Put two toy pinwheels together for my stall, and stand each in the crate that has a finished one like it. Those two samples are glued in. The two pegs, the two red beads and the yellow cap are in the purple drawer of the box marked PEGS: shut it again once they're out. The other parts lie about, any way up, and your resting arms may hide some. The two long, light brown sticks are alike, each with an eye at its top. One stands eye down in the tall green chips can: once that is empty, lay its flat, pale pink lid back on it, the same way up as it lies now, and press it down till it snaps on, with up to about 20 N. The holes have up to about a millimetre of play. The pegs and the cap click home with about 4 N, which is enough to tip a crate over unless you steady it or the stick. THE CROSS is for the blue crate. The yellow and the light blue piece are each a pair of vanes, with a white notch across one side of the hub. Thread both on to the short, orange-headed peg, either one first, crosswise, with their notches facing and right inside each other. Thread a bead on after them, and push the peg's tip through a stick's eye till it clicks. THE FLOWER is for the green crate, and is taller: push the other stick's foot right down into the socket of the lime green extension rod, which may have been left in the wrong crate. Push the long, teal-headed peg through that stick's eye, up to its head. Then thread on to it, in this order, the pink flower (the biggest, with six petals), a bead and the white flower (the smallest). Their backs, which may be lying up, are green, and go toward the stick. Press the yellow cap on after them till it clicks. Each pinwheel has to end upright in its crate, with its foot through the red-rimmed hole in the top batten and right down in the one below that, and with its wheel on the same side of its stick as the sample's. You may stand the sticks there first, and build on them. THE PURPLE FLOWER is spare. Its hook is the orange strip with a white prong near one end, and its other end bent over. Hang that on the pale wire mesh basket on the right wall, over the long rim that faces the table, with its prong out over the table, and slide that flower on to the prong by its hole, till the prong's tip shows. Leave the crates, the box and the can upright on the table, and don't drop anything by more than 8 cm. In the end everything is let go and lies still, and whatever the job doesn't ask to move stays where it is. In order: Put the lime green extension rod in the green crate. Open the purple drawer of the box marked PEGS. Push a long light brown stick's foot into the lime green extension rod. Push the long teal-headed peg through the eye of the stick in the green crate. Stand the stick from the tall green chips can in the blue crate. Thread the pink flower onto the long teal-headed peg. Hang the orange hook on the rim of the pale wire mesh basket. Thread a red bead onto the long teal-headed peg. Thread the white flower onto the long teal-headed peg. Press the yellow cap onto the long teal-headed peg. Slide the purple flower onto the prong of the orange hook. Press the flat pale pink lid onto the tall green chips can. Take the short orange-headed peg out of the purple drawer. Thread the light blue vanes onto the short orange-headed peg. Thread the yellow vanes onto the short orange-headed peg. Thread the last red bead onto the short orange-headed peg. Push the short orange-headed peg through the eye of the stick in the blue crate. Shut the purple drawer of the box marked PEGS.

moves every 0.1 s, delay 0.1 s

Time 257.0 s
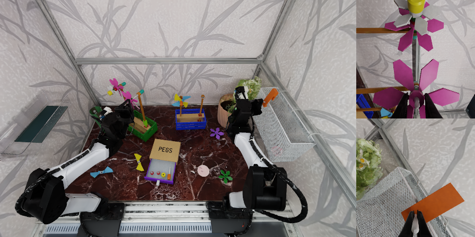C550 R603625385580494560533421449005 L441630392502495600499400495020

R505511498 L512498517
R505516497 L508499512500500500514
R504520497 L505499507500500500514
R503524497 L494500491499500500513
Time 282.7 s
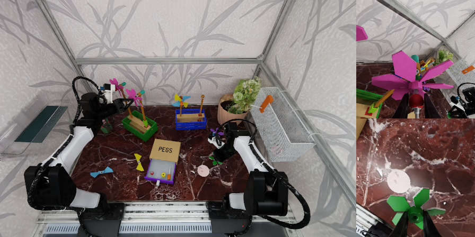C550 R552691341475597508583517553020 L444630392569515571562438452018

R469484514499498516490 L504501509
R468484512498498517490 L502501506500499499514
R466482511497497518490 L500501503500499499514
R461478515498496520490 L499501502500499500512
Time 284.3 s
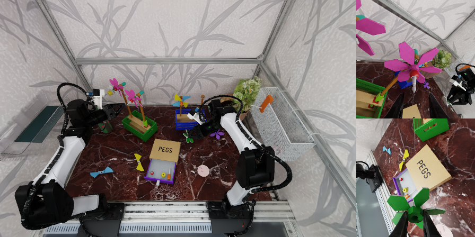C550 R513662359425566499549557566020 L434628379567513573563439452031

R484488500495497511490 L518525463502514501500
R492496499495499507490 L528529465503517502500
R495499500496499505490 L534524471507518502505
R495500500497499505490 L539518474510519502505
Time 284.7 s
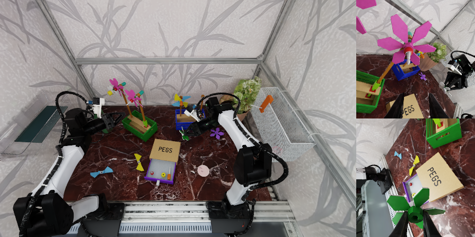C550 R510659358421561496544562565020 L439635370575513565558440444033

R495500501497499504490 L540516477512518502500
R496500501498499503490 L540516481514517502500
R498500501 L540517486515516502500
L537518490515514502500
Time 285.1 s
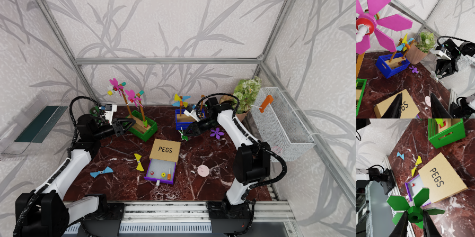C550 R509659358419559494542565564020 L453640364586507551546448428035

L537520494515513502505
L537519496517511501505
L539519498518511501500
L538521498518509501500
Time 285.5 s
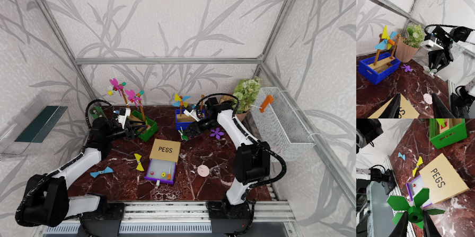C550 R509659358419558494541565564020 L464646363592503539536456418040

L537520498519507500500
L536520497519506499500
L525515498515504499500
L523516495515505498500
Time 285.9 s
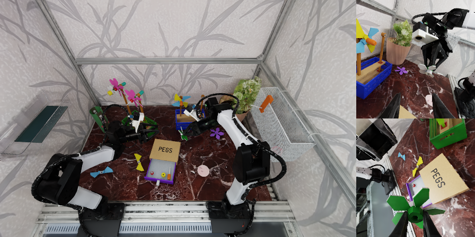C550 R509659358419558494541565564020 L480654362596497527525470408040

L523515491515506497500
L526518489514507497500
L522517488511507498500
L518509492509505498500
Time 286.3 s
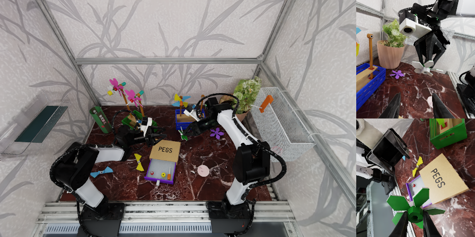C550 R509659358419558494541565564020 L488660360598492518516480403040

L515502495508504498500
L515501498506504499500
L514503498504504500500
L511505499502503500500
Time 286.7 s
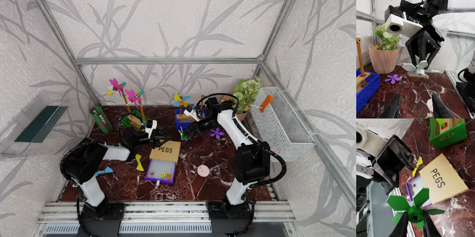C550 R509659358419558494541565564020 L493659359598489513511486402040

L509508499
L508508498500503501500
L508508498500503501500
L508508499500503501500
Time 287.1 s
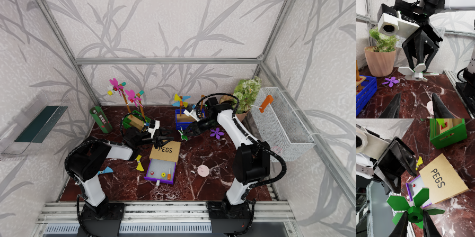C550 R509659358419558494541565564020 L496659358599488510509488401040

L506508499
L503508498
L501507499
L500507498
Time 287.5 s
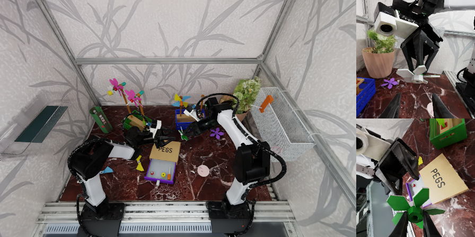C550 R509659358419558494541565564020 L497660358599487509507488401040

L500507499
L500508499
L500507499
L500507499
L500505499
L500504500
L500504500
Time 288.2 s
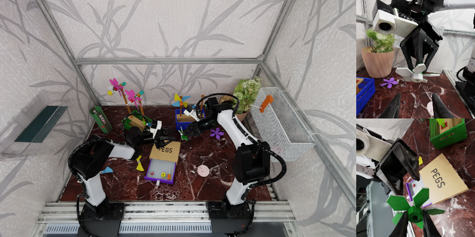C550 R509659358419558494541565564020 L498660358599488508507489401040

L500504500
L500503500
L500503500
L499502500
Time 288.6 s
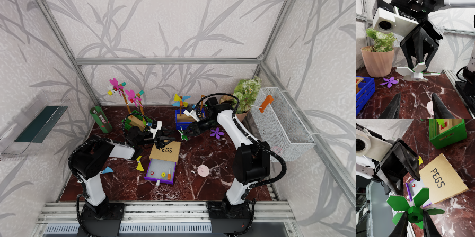C550 R509659358419558494541565564020 L498661358599488508507488401040

hold
hold
L500501500497502500500
L501501500495503500500
L502500501493505499500
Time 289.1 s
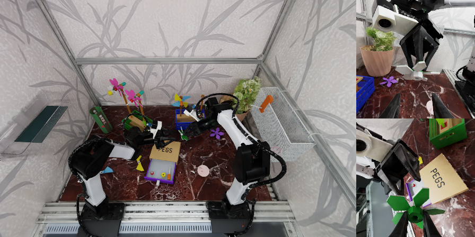C550 R509659358419558494541565564020 L498662358599489507506486401040

L503498502492506498500
L503494503492506497500
L503490502493506496500
L502487502494506496500
